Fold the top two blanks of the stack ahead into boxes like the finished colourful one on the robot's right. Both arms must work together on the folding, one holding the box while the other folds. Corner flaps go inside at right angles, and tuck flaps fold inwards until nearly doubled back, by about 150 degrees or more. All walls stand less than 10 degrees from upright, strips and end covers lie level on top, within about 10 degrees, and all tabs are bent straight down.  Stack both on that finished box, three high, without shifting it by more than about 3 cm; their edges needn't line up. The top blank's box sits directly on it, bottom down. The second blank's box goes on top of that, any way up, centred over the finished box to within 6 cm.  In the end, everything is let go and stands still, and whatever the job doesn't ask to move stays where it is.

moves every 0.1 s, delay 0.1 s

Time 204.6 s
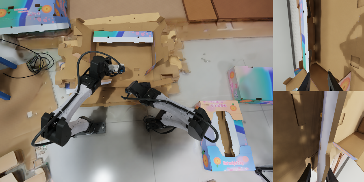C569 R522724343510570570492430571022 L469698370527550582501585448028

R489478484502501510500 L504495431487512490500
R491489493502503509500 L506498430487512490500
R509482497500505511500 L510520441490510491500
R525471496498507514500 L514541452493507493500
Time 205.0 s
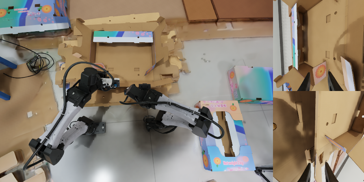C569 R521718339508569572495428569022 L468696345539558572502577437028

R526470497498511522500 L519562476493504496500
R518479496497512527500 L520567498495500499500
R510493495494512528494 L512546506496498501500
R506499493493512529494 L503529502495498503500
